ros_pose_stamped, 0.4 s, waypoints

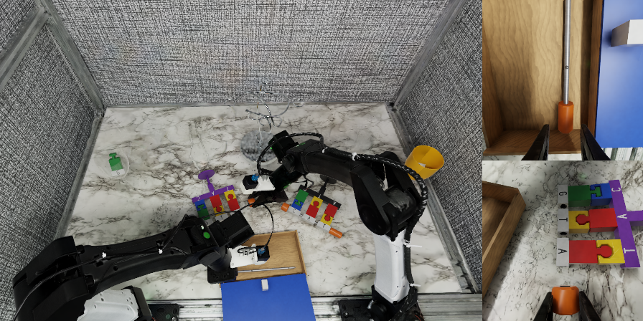R 306 2 49, -24 67 -71, 94 34 0, 23. L 112 75 53, 1 -22 -98, -100 -8 0, 29. Camera -92 49 844, 57 -1 -82, -2 -100 0
right_pose: {position: {x: 0.3056, y: 0.0019, z: 0.0494}, orientation: {x: -0.530, y: -0.756, z: -0.222, w: 0.313}}
right_gripper: {position: 0.0233}
left_pose: {position: {x: 0.1123, y: 0.0754, z: 0.0531}, orientation: {x: 0.730, y: -0.674, z: 0.080, w: 0.077}}
left_gripper: {position: 0.0289}

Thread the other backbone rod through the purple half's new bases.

right_pose: {position: {x: 0.3057, y: 0.0019, z: 0.0496}, orientation: {x: -0.530, y: -0.756, z: -0.222, w: 0.313}}
right_gripper: {position: 0.0000}
left_pose: {position: {x: 0.1115, y: 0.0707, z: 0.0333}, orientation: {x: 0.733, y: -0.671, z: 0.081, w: 0.077}}
left_gripper: {position: 0.0287}
